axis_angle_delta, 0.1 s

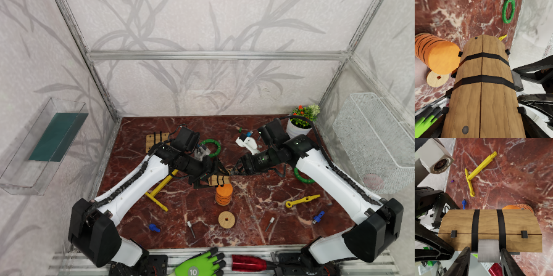R 249 -48 234, 3 70 -71, 37 -67 -64, 34. L 228 21 225, -7 -77 -64, 9 -64 76, 78. Camera -124 66 885, 63 -1 -78, -1 -100 1

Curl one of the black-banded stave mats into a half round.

right position: -0.1 -0.7 0.2; rotation: -0.89 0.29 0.35 0.7; gripper: 3.4
left position: -0.1 0.2 -0.1; rotation: 0.94 0.24 0.25 0.6; gripper: 3.8
